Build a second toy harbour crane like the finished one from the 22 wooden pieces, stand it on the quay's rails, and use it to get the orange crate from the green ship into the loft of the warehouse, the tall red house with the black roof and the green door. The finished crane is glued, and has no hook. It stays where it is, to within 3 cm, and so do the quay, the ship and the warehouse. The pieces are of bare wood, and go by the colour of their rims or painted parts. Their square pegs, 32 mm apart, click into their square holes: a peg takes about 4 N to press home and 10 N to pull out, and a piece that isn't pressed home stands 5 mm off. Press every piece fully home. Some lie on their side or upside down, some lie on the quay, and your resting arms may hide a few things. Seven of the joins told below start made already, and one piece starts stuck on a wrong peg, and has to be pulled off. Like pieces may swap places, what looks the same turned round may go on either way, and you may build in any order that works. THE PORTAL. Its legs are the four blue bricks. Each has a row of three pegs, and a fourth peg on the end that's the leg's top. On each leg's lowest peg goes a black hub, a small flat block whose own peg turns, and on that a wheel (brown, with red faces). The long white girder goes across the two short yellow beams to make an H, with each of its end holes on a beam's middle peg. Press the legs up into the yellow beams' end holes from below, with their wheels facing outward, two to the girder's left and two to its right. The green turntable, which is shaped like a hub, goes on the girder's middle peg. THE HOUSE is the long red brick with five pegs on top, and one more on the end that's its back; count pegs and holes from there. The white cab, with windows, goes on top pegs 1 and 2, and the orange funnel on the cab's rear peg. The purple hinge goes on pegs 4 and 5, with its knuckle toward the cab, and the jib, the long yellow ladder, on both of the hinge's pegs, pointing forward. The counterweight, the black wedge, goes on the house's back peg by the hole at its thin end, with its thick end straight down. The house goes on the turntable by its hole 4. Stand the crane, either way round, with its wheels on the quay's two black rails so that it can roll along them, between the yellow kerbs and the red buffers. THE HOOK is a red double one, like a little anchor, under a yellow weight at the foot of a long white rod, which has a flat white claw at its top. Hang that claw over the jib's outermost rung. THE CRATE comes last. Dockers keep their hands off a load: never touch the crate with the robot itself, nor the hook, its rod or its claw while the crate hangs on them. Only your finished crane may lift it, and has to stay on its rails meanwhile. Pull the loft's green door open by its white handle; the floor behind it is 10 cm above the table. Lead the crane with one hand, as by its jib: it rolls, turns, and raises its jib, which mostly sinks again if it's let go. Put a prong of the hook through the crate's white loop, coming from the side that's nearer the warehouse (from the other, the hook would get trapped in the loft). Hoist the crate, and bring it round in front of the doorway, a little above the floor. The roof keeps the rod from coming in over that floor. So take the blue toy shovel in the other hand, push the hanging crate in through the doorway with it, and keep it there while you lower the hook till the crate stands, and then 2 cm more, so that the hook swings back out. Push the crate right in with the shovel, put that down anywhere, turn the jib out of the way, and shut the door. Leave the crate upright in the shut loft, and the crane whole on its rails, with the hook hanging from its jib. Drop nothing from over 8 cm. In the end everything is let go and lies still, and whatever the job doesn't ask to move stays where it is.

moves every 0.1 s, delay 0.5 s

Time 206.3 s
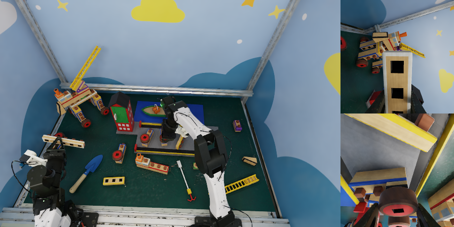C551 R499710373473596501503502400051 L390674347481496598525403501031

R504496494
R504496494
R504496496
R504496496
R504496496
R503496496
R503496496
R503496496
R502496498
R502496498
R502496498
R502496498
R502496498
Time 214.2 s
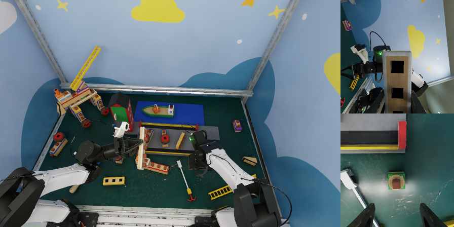C551 R543716337502598520600499496062 L481659338596477519482404477031

R498498508506499502500
R498498508506499502500
R498498508505499502500
R498497508505499502500
R498497508505499502500
R498505510505499502500
R498513511505499502500
R498513511505498502500
R498515511505498502500
R497512514506498502500
R497511514506499502500
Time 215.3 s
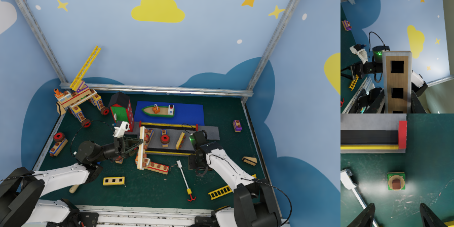C551 R543716337502598520600499497062 L481659338595477519482404477031

R497511513506499502500
R497509513506499502500
R498509512506499502500
R498506511505499502500
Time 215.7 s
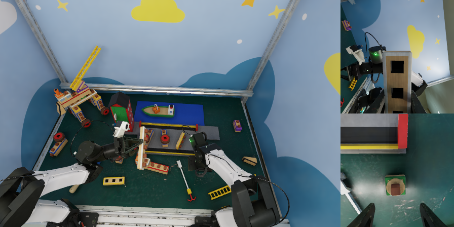C551 R543720337502598520600499497062 L481659338595477519482404477031

R498506511505499502500
R498506511505498502500
R498506510505498502500
R498504509505498502460
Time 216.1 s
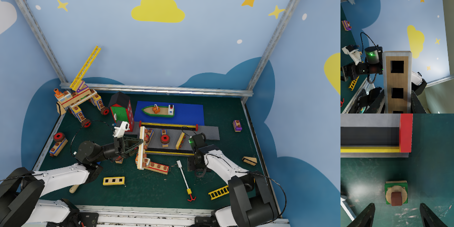C551 R543724338502598520600499497062 L481658338595477519481404477031

R498502508505499502460
R498501508504499502460
R498501507504499502470
R498500507504499502470
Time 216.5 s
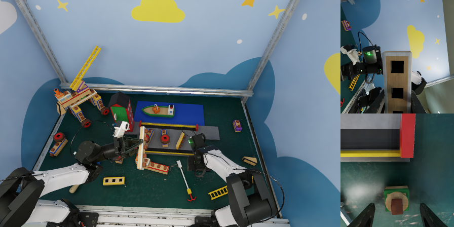C551 R543726339502598521600499497062 L481658338595477519481404477031

R498500507504499502470
R498500507504499502490
R498500507504499502490
R498500507504499502490
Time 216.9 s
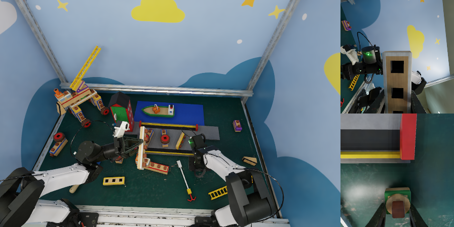C551 R543726339502598521600499497030 L481658338595477519481404477031

R498500507504499502490
R498500506504499501490
R498500505503499501490
R498500505503499501490
R498500505503499501490
R498500505503499501490
R498500505503499501490
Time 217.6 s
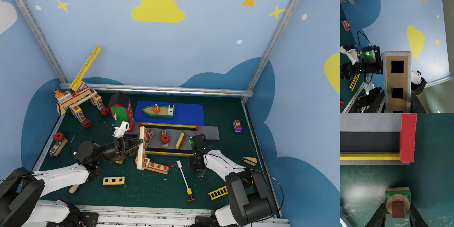C551 R543726340502598522600499497030 L481658338595477519481404477031

R498500505503500501490
R498500505
R498500505
R498500504
R498500504
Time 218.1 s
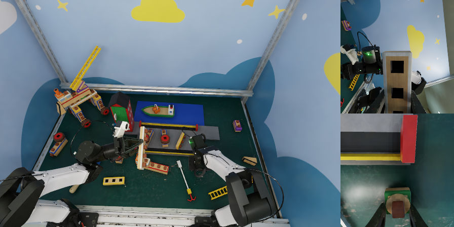C551 R543726340501598522600499498030 L481658338595477519481404477031

R499500503
R499500503
R499500503
R499500503
R499500503
R499500503
R499500503
R499500503
R498487503
R498473503
